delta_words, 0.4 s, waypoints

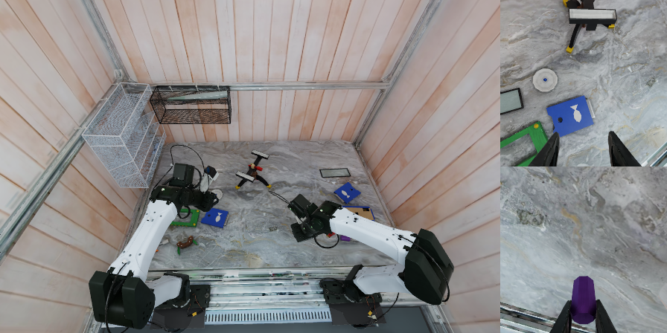R 193 808 311, -9 98 15, 94 4 34, 22. L -150 693 406, 39 81 44, 84 -12 -53, 46. Camera 880, 0 78 63, 100 0 0

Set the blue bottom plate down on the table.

R right 24 down 12 near 22 tipnear 9 ccw 2 tipright 5 close 13 L left 12 down 9 away 6 tipaway 5 cw 1 tipleft 4 open 1
